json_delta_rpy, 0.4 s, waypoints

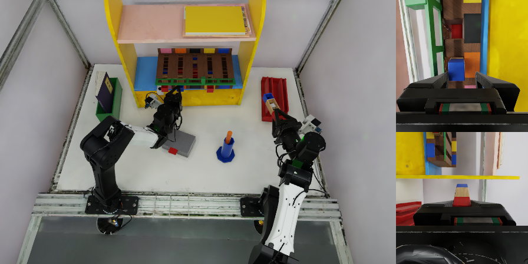R 257 -301 294, 97 26 -5, 5 1 100, 24. L 434 59 185, 98 -19 -2, -2 2 -100, 42. Camera -198 -24 969, 49 -1 -87, 1 -100 1

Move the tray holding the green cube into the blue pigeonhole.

{"right": {"position": {"x": 0.0, "y": 0.0, "z": 0.1}, "grip": 0.20}, "left": {"position": {"x": -48.5, "y": -36.2, "z": 8.4}, "rotation": {"roll": -0.9, "pitch": -0.8, "yaw": 0.5}, "grip": 0.47}}
